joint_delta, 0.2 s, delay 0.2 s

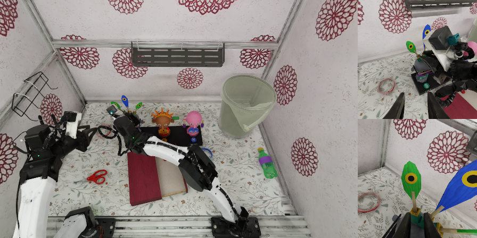R joints 56 133 112 6 33 -14, 437 196 240, 90 39 -18, 43 -82 38, 18. L joints 15 51 52 -27 35 15, 298 286 306, 87 -37 -34, -39 -92 1, 30. Camera -134 -58 887, 64 -1 -77, -1 -100 1

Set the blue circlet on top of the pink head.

R520365297497532584500 L500500500500500500501
